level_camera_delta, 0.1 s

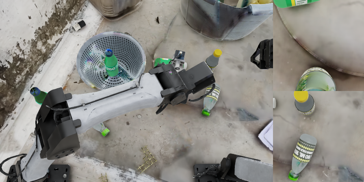R 346 439 295, -1 90 44, 100 1 0, 59. L 120 606 290, 12 86 49, 97 0 -25, 52. Camera 742, 1 91 41, 100 -1 0

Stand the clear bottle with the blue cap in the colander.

R500500500500500500501 L502508506499501500500
